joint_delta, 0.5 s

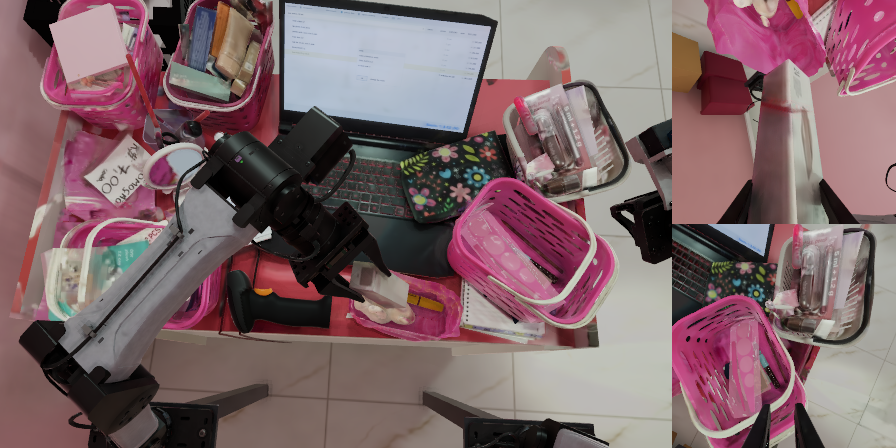R joints -19 87 94 -76 -20 -39, 327 -362 269, 44 21 -87, 41 -91 -1, 19. L joints -38 114 118 -87 51 -80, 221 -35 269, -42 -65 -63, 68 -69 25, 44. Camera 125 -13 860, 28 4 -96, 4 -100 -3

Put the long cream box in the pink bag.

R500500500500500500501 L496525478514482480494
